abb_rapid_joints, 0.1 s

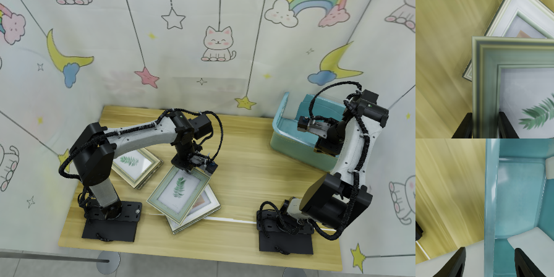R joints -27 79 77 -82 -11 -95, 230 -391 206, 18 11 -98, 92 -37 13, 54. L joints -53 101 74 -65 15 64, 151 36 99, -22 -14 -96, -88 46 13, 27. Camera -162 -40 955, 46 3 -89, 7 -100 1
T_ROB_R: MoveAbsJ [-26.8,78.5,77.2,-81.9,-10.5,-94.8], vmax, fine, tool0;
T_ROB_R: g_MoveTo 53.9;
T_ROB_L: MoveAbsJ [-52.9,100.5,73.8,-64.6,15.5,64.3], vmax, fine, tool0;
T_ROB_L: g_MoveTo 27.1;

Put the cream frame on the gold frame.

T_ROB_L: MoveAbsJ [-46.9,95.8,72.9,-68.4,16.2,61.8], vmax, fine, tool0;
T_ROB_L: g_MoveTo 0.0;
